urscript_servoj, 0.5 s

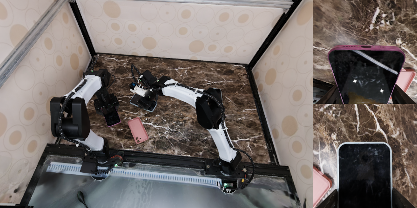R joints 52 131 110 -44 -8 -15, 312 142 69, 14 42 -90, 94 -35 -2, 74. L joints 3 84 59 -71 2 -28, 217 308 96, -9 -5 -99, 51 -86 -1, 71. Camera -194 33 858, 53 4 -84, 9 -100 2
servoj([0.9153, 2.2865, 1.9137, -0.7642, -0.1370, -0.2625]) # right
rq_move(57) # right
servoj([0.0591, 1.4699, 1.0379, -1.2369, 0.0388, -0.4860]) # left
rq_move(64) # left

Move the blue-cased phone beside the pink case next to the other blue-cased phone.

servoj([0.8443, 2.0823, 1.7195, -0.7189, -0.0736, -0.1511]) # right
rq_move(104) # right
servoj([-0.1852, 1.4210, 0.9723, -1.2117, 0.0571, -0.7320]) # left
rq_move(105) # left
